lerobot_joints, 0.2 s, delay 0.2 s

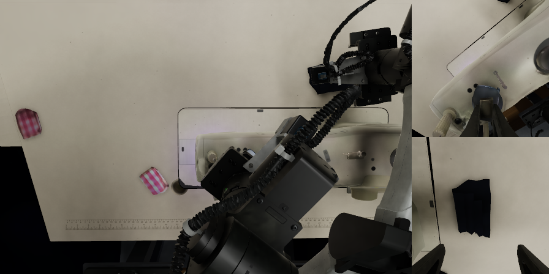R joints -18 136 127 -74 -2 -116, 470 -305 92, 13 0 -99, 98 15 13, 85. L joints -38 105 115 -86 0 1, 297 -67 252, 19 -15 -97, -63 -78 -1, 14. Camera 371 4 741, -6 -2 -100, 0 -100 2
{"right_j1.pos": -17.6, "right_j2.pos": 136.2, "right_j3.pos": 126.7, "right_j4.pos": -73.7, "right_j5.pos": -2.1, "right_j6.pos": -115.6, "right_grip.pos": 91, "left_j1.pos": -38.3, "left_j2.pos": 104.7, "left_j3.pos": 114.7, "left_j4.pos": -86.0, "left_j5.pos": -0.3, "left_j6.pos": 0.7, "left_grip.pos": 15}

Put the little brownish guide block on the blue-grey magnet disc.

{"right_j1.pos": -17.6, "right_j2.pos": 136.2, "right_j3.pos": 126.7, "right_j4.pos": -73.7, "right_j5.pos": -2.1, "right_j6.pos": -115.6, "right_grip.pos": 91, "left_j1.pos": -38.3, "left_j2.pos": 104.7, "left_j3.pos": 114.7, "left_j4.pos": -86.2, "left_j5.pos": -0.3, "left_j6.pos": 0.7, "left_grip.pos": 30}
